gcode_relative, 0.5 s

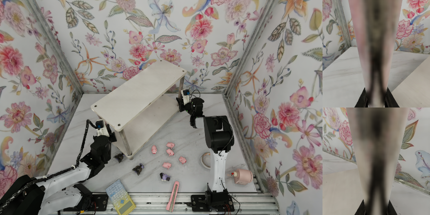R 580 -175 128, 86 50 -15, 50 -87 0, 23. L 325 238 179, 97 22 -14, 22 -98 -1, 24. Camera -125 -57 876, 64 0 -77, 0 -100 0

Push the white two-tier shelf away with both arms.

T1 G91 G1 X-8.4 Y-38.2 Z1.3 A-0.1 B0.0 C-6.4 S17.9
T2 G91 G1 X29.7 Y-20.6 Z-4.9 A0.9 B0.9 C-7.7 S17.7
